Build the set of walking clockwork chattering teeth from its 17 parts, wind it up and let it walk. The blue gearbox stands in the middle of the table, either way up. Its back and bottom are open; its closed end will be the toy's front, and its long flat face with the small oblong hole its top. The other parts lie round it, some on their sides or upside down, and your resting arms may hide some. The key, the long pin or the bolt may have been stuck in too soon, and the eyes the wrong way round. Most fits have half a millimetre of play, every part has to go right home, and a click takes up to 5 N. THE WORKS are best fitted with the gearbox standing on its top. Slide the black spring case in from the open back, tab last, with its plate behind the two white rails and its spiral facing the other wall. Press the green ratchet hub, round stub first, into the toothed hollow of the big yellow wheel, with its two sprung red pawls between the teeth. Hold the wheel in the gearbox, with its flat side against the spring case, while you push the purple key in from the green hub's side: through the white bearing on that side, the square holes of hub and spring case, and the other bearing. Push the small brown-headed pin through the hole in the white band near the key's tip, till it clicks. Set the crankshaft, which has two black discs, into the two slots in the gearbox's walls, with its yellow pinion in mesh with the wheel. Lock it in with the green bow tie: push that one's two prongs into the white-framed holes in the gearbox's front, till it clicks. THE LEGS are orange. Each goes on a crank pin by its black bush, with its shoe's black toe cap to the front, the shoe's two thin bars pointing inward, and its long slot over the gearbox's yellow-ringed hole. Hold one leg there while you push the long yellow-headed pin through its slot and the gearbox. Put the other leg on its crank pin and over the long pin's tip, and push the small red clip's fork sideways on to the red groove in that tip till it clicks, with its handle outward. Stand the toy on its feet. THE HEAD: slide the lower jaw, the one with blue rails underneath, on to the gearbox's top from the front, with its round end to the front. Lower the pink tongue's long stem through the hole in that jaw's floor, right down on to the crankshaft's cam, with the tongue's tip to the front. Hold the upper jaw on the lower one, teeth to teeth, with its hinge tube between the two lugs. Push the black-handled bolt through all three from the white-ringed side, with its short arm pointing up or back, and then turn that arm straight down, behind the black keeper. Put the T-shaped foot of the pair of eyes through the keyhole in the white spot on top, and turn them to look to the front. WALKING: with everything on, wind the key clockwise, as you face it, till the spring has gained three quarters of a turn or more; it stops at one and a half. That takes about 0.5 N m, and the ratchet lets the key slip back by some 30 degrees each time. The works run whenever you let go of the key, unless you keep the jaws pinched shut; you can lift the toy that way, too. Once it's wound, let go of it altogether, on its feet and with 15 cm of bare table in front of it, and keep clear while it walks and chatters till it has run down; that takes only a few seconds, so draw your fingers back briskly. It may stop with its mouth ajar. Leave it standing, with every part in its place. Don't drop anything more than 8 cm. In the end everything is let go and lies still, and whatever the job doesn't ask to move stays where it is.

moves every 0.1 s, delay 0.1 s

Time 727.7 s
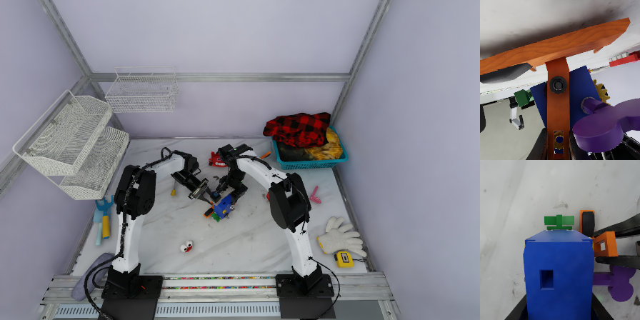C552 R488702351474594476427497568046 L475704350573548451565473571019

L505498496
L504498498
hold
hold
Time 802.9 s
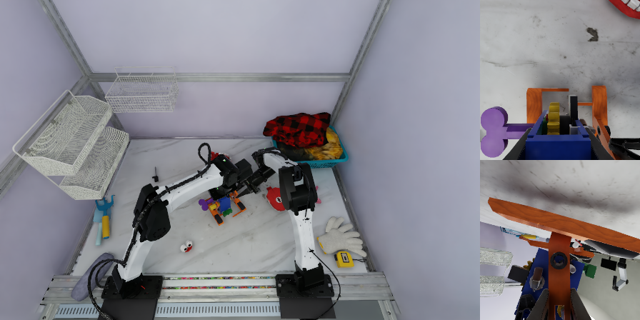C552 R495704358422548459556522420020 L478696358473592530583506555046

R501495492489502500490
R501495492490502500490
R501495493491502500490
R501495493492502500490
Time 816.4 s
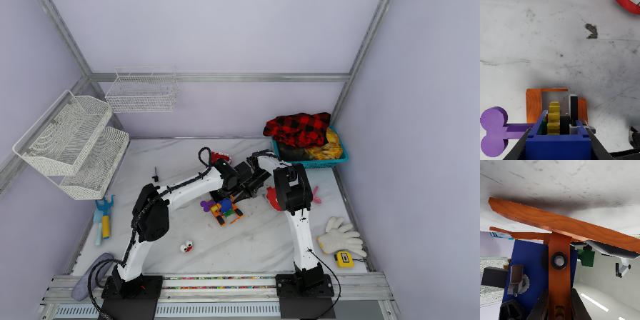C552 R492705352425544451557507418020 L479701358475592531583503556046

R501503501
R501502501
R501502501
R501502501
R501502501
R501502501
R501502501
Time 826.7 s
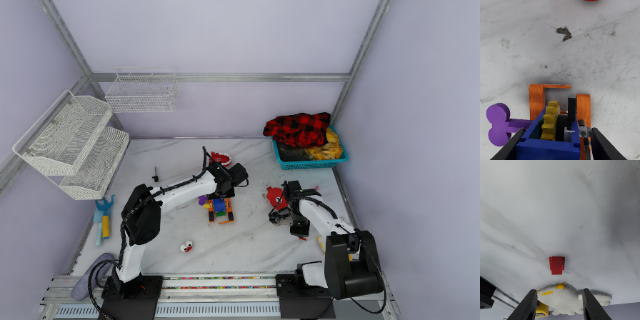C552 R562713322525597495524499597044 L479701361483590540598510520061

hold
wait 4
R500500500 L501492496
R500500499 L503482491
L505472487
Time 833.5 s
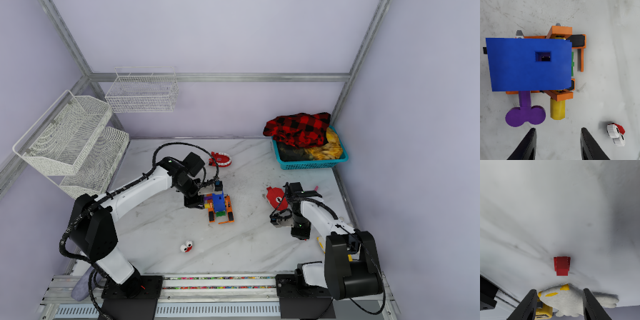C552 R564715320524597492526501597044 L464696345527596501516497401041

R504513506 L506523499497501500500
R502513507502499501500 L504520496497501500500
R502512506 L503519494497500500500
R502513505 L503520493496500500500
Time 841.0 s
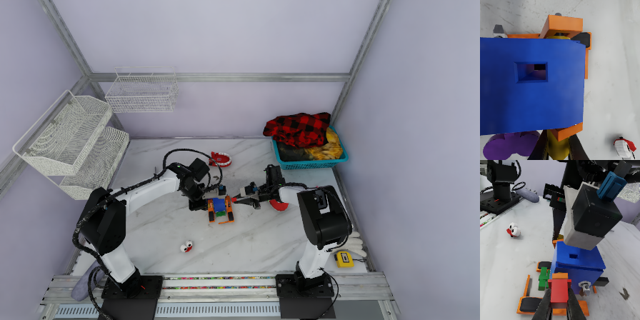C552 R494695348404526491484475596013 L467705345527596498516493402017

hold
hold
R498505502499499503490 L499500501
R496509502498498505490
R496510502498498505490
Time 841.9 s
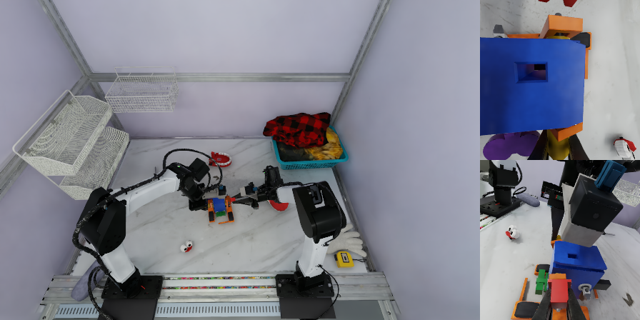C552 R493697349403521488483475595013 L467705345527596498516493402017

R495503496 L502499500500500499490
R494504495 L504498501501501498490
R494503496499500500490 L506497502501501497490
R495502497 L508496502501501496490
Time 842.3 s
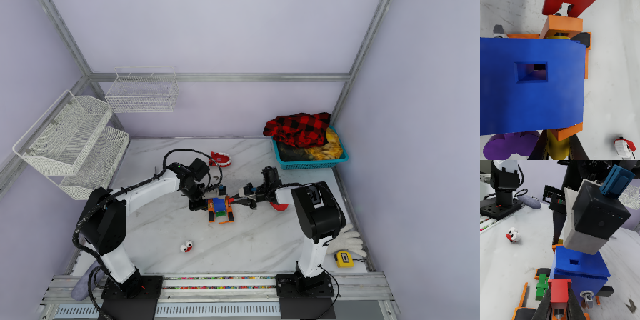C552 R491697348403519487482475595013 L467705345527596498516493402017

R497502498500500500490 L509496503501501496490
R497502498 L509496503502501496490
R497502498 L509496503502501495490
R497503498 L509496503502501496490
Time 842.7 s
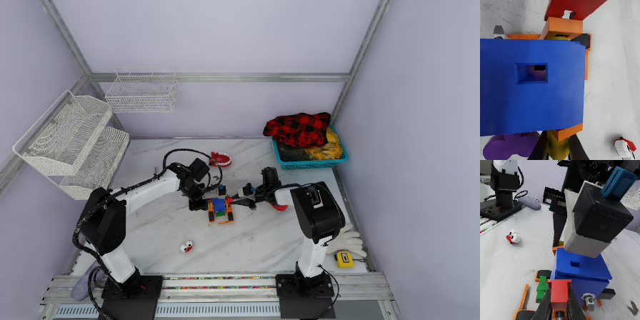C552 R490697348403519487483476595013 L467705345527596498516493402017

R497503498 L509496503502501496490
R498503498 L509496503502501496490
R498503498 L509496503502501495490
R498503498 L509496503502501496490
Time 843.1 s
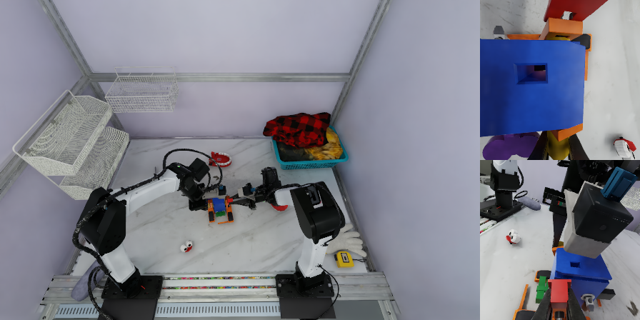C552 R490697348403519487483475595013 L467705345527596498516493402017

R498503498 L509496503502501496490
R499503498 L508496503501501496490
R500503499 L507496503501501496490
R500503499 L507496503501501496490
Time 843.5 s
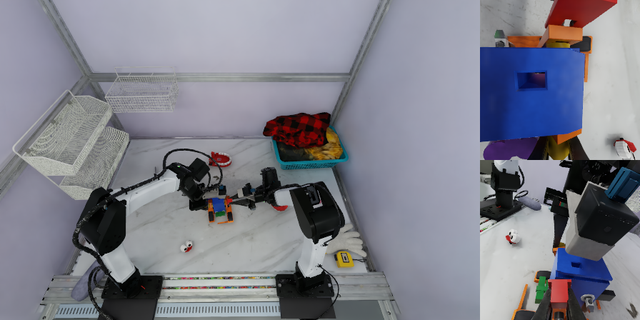C552 R490697347403518487482474595013 L467705345527596498516493401017

R505500500498501498490 L502498501500500499490
R509497501498502497490 L497501500500499501490
R513500503497502497490 L497501500
R516501506 L497501500
R513497509 L496500499
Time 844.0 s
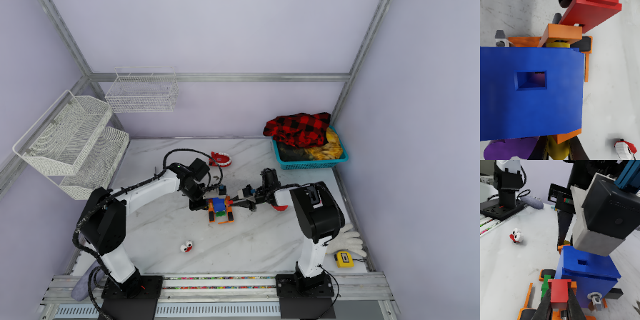C552 R491698346403520486481477595013 L467705345528596499516494401017

R509495507 L495500498
R505497506 L493501497498500503490
R502499506 L493501497498500503490
R501499506 L493501497498499503490
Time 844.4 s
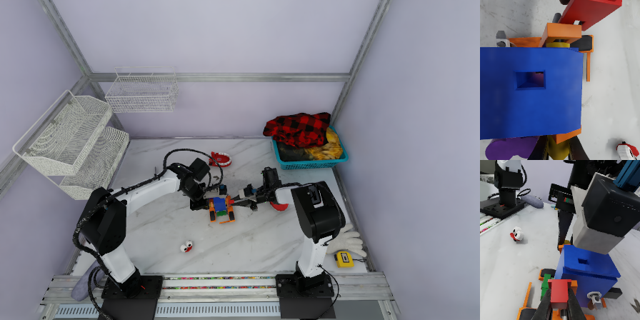C552 R491698346403520486481476595013 L468705346529596499515495401017

R501500507 L493500497498499503490
R500500506 L494500497
R500501505 L495500497
R498501503500502499490 L498499498499500501490
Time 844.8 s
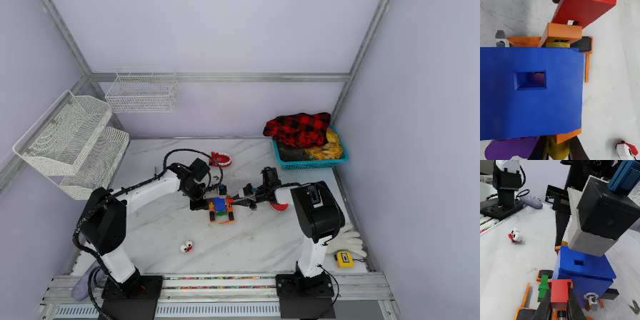C552 R491698347403520486481476595013 L468705345529596499516494401017

R496501502 L500498500500500500490
R496500502500501500490 L503497501501501499490
R495500501 L505497502501501498490
R496500501 L507496503502501497490
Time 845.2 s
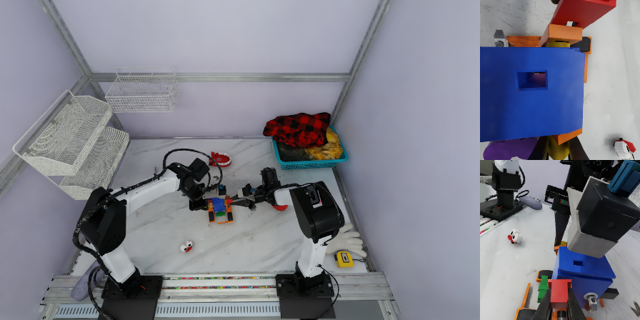C552 R490698347403519486482477596013 L467705345528596498516493402017

R497500500 L508496503502501497490
R497499501 L509496504502501496490
R497499501 L509496504502501496490
R497500501 L509496504502501496490
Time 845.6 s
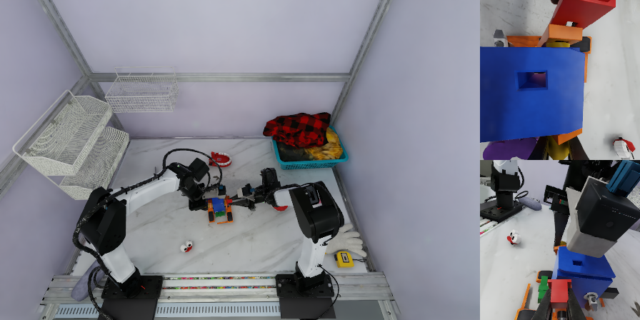C552 R490698347403519487482477596013 L467705345528596497516493402017

R498500500 L509496504502501496490
R498500501 L509496504502501496490
R498500501 L509496504502501496490
R498500500 L509496504502501497490
R498500500 L509496504502501497490
R498500501 L508496504502501497490
R498500500 L508496504502501497490
R499500501502500498490 L505498502502501498490
R499501501 L502499501501500499490
L502499501
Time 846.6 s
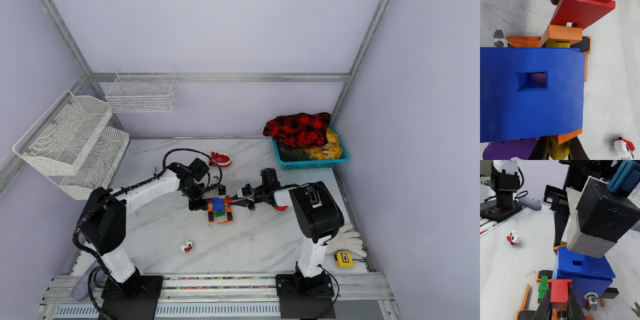C552 R489698347403519487482477596013 L467705345528596497516493402017

R499500502 L502499501
R499499503 L502499501
R498499504 L502499501
R498498504 L502499501
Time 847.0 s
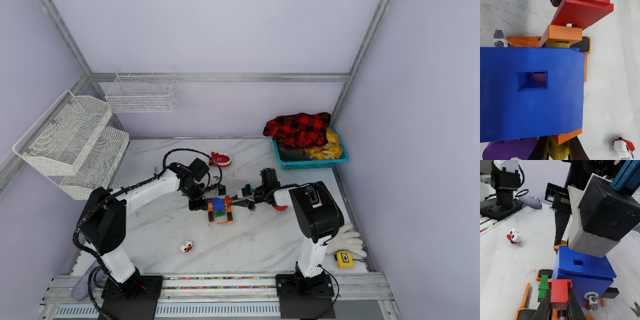C552 R489698347403519487482476595013 L467705345528596497516493402017

R498498505 L502499501
R497498503 L505498503502501498490
R496498501502499500490 L507497504502501497490
R496498501 L507496504502501497490
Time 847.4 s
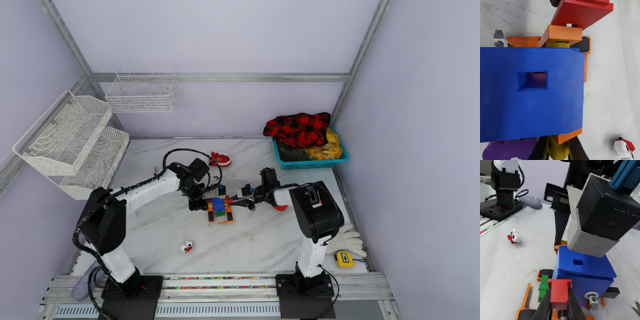C552 R489698347403520486482477596013 L467705345528596497516493402017

R497501502 L507497503502501497490
R497504503502500499490 L507497503502501497490
R497506504 L507497503502501497490
R497508504501500498490 L507497502502501497490
R497508504 L507497502502501497490
R497507503 L507497502502501497490
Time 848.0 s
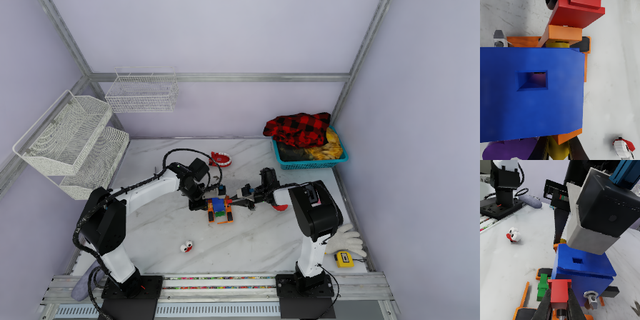C552 R489699348403520486482476595013 L467705345528596497516493402017

R498505501 L507497502502501497490
R498505501 L507497502502501497490
R498505500 L507497502502501497490
R498504501 L507497502502501497490
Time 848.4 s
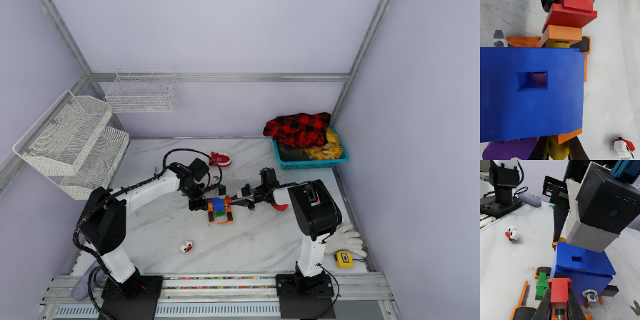C552 R489699348403520487482476595013 L467705345528596497516493402017

R498504500 L507497502502501497490
R498504500 L507497502502501497490
R498504500 L507497502502501497490
R498504500 L507497502502501497490
R497503499499499500490 L508497503502501496490
R497501497499497501490 L509496504502501496490
R496501497499498502490 L511495504503502495490
R496500496500500502490 L513494505503502494490
R495500495499498501490 L514494505503502494490
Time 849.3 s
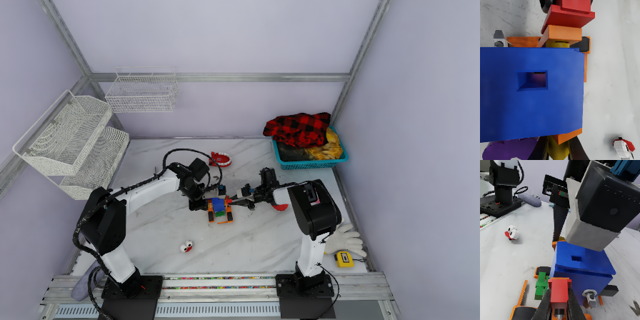C552 R489700348403520487482475595013 L467705345528596497516493402017

R495499495499495500490 L515493505503502493490
R495499495499497500490 L515493505503502493490
R495499495499500501490 L515493505503502493490
R496500496 L512495504503502495490
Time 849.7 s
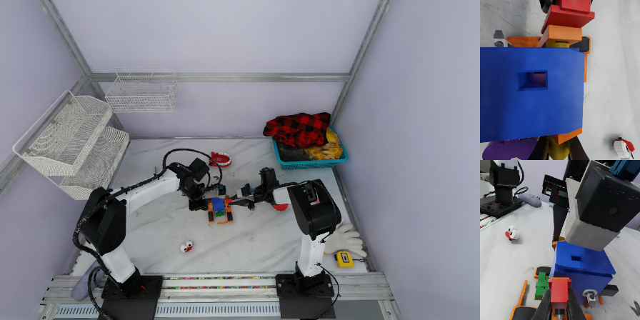C552 R489700348403520486482476595013 L467705345527596497517493402017

R497500497500498500490 L510496504502502496490
R498500498499496499490 L507497503502501497490
R498501497498496499490 L507497503502501497490
R498501497499497499490 L507497503502502497490
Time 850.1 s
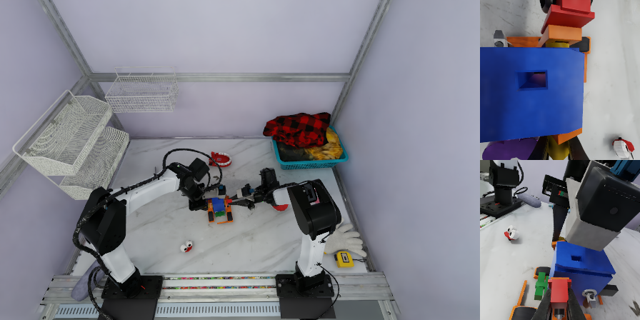C552 R489700348403520486482475595013 L467705345527596497517492402017

R498500497 L507497503502502497490
R498500497 L507497503502502497490
R498500497 L507497503502502497490
R498500497 L507497503502502497490
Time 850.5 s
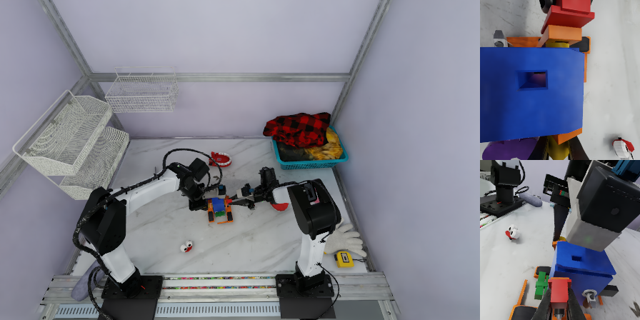C552 R489700348403520485480475595013 L467705345527596497517492402017

R498500497 L507497503502502497490
R498500497 L507497503502502497490
R500509501496502498490 L503499499501502499490
R502516504494505495490 L500501497499502500490
R502519505494506494490 L498502496499502501490
R503522505497506494490 L498502494498503501490
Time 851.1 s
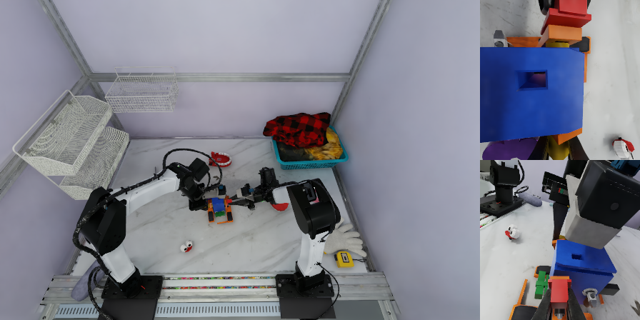C552 R489701349403521486481477595013 L467705345527596497517493402017

R503521506499505494490 L498502494498503501490
R503523506500505493490 L498502493498503501490
R504526507497506492490 L498502492498503501490
R504528507495508490490 L499502492497503501490
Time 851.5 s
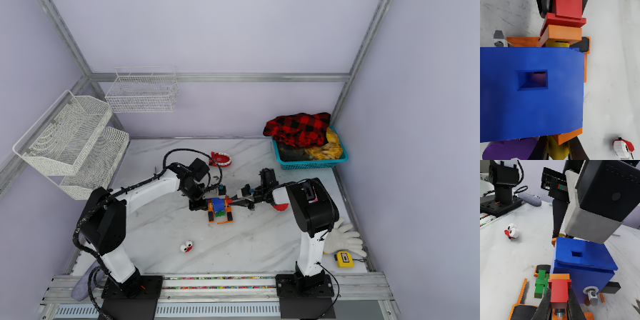C552 R489702349403519486481476595013 L467705345527596497517493402017

R504531508493509489490 L499502491497504501490
R504531508493509488490 L499502491497504501490
R504534508496509488490 L499502490497504501490
R505536508498509487490 L499503490497504501490
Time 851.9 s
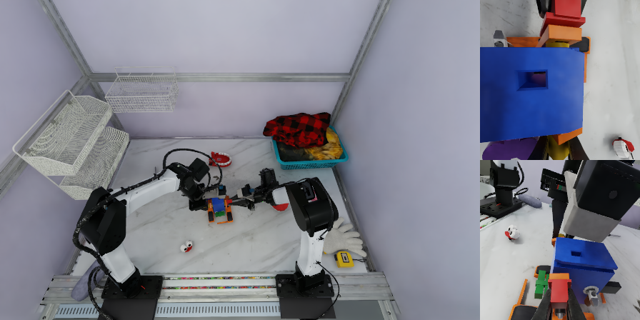C552 R489702349403518485481477596013 L467705345527596497517493402017

R505536508496510486490 L499503490497504501490
R505536508493510486490 L499503490497504501490
R505536508493510486490 L499503490497504501490
R505536508493510486490 L499503490497504501490
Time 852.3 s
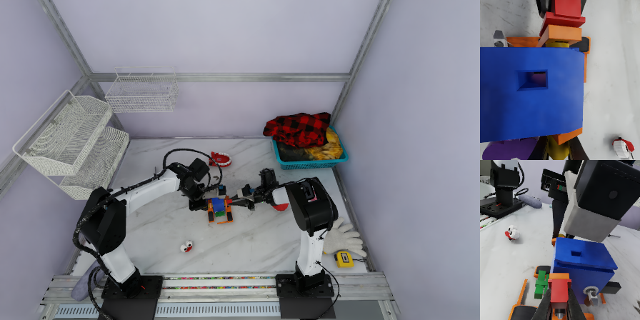C552 R489702349403518485481477595013 L467705345527596497517493402017

R505536508494510486490 L499503490497504501490
R505536508494510486490 L499503490497504501490
R505536508494510486490 L499503490497504501490
R505536508494510486490 L499503490497504501490
R505536508494510485490 L499503490497504501490
R505536508494510485490 L499503490497504501490
R504529507496508488490 L499502492497503501490
R503524505497507490490 L498502494498503501490
R502521504498506492490 L498502495
R502518503499505493490 L498502496499502501490
R501515503500504494490 L498501497
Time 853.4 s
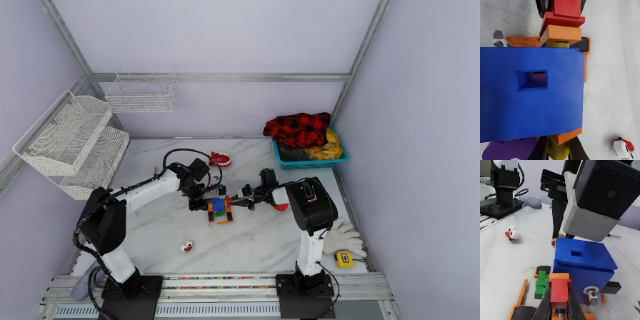C552 R489702349403517485481477596013 L467705345527596497517493402017

R501513502500504495490 L498501497
R500510502500503496490 L498501498500501501490
R500508501501502496490 L498501499
R500506501500502497490 L497501500
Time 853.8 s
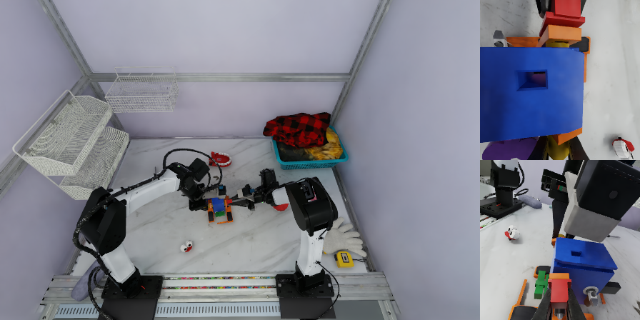C552 R489702349403517485481476595013 L467705345527596497517493402017

R500506501500502497490 L497501500
R500506501500502497490 L497501500
R500506501500502497490 L497501500
R500506501500502497490 L498501500
R500506501500502497490 L498501500
R500506501500502497490 L497501500
R500506501500502497490 L497501500
R500506501500502497490 L498501500
R500503501500501498514 L498501500500501501516
R500500501500500500512 L498501500500501501516
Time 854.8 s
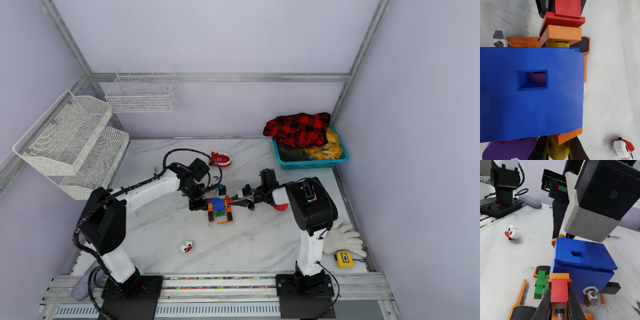C552 R489702349403517485481476595014 L467705345527596497517493402018

R500500501500500500510 L498501500500501501514
R503500503 L490505497498499504500
R503500504 L489505497498498504500
R503500504 L489505497498498504500
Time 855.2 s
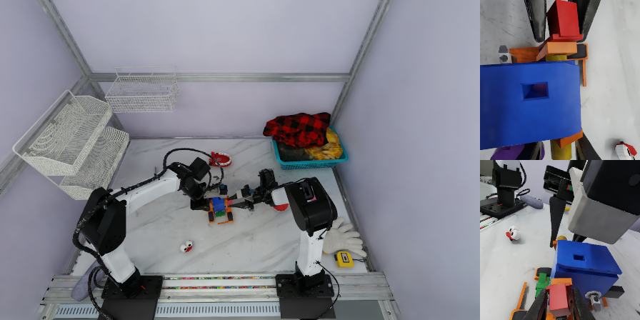C552 R488702348403517484480476595024 L469704345530595498514494401031

R503500504 L490505497498498504500
R503500503 L491505496498498504500
R503500503 L491504496498498504500
R503500503 L492504496498498504500
R503500503 L492504496498499504500
R502500503 L493504497499499503500
R502500502 L495503498
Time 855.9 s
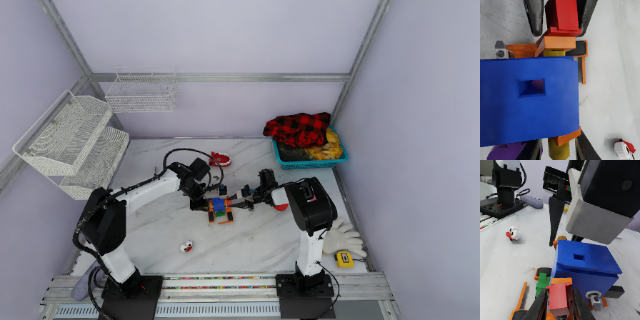C552 R488702348403517484480476595024 L468704345529596498514493401031

R501500502 L497502499
hold
hold
hold
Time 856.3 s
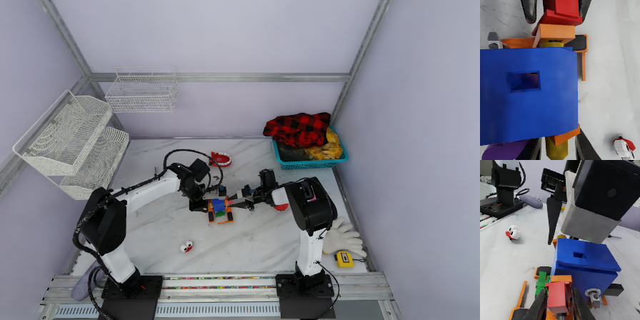C552 R489702348403517485481476595024 L467705344527596497515493401031

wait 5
R511498501 L497490500
R521496503 L495480500
R529495503 L493470503500499500500
R531494499 L494461507502498498500
R521496491497497501500 L497460518504493497500
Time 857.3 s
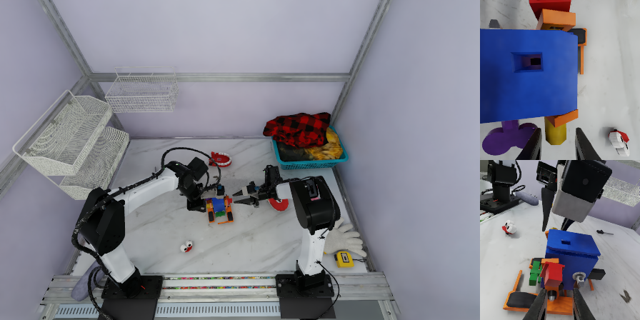C552 R495701353402519488483473595024 L465702344526597496517491402031

R510500485495496501500 L497464523504489497500
R503502482494497501500 L499472532504484497500
R499500486496497501500 L500479539505480497500
R498498490497498502500 L500488544504477498500
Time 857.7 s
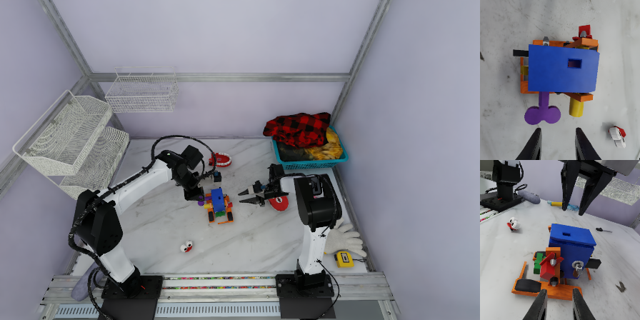C552 R500701352403519487482474595024 L464691352529596504528496404032

R498498491497498502500 L501496547503475498500
R498498493498499501500 L502500550504475498500
R499499495 L503500553506474497500
R499499496 L504501555507474496500
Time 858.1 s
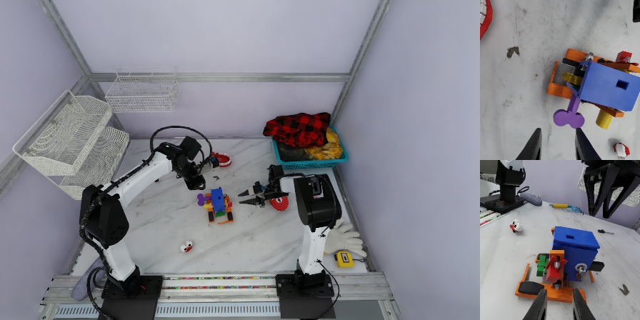C552 R499700351403518486481475595024 L463690364528595513550497413032

R500499498 L504502557508474496500
L504505558508473496500
R500498500 L503507558509473496500
R500497501 L503509558509473495500
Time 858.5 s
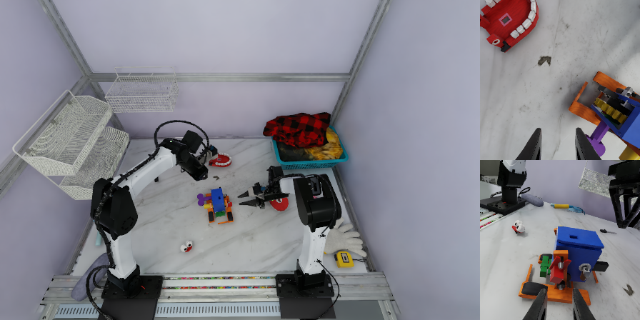C552 R499701350403518485481477595024 L463692377525594523570499429032

R500497501 L503510558510473495500
R500497501 L503505546509480496500
R500497501 L504507546509481496500
L503509548509480496500
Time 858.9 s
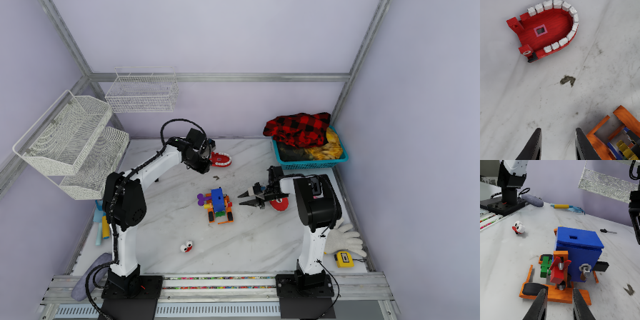C552 R499700350403518485481477595024 L462697389521593532585500447032

L504506544509483497500
L502511542508483497500
L502510537507484498500
L503509538508485497500
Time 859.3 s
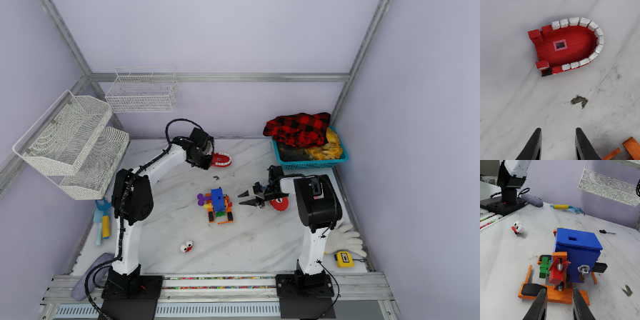C552 R499700350403518485481476595024 L463702398516591538592500461032

L502507534508488498500
L501507529507490498500
L502505526507491498500
L503503525507492498500
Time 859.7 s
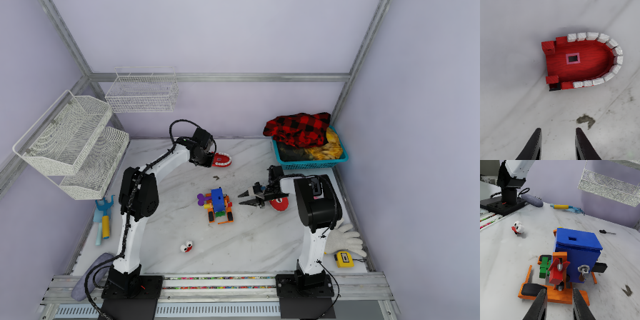C552 R499700350403518485481476595024 L462705404513590541596500471032

L503503523507494499500
L503503523506494499500
L503503522506495499500
L503504521506495499500
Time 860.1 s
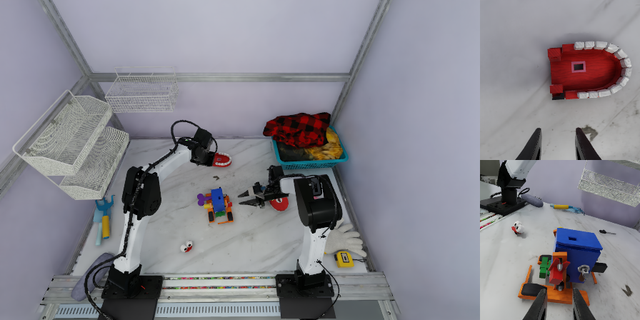C552 R499700350403518485481476595024 L463707407511589543597499477032

L501504518506496499500
L502502517506497499500
L502500516506497500500
L502501514505498500500
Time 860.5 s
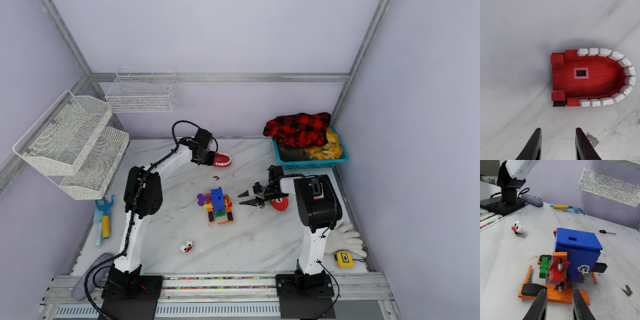C552 R499700350403518485481476595024 L462708409510589545598499480032

L502501513504499500500
L503501513504499500500
L503500513504499500500
L502499511504499500500
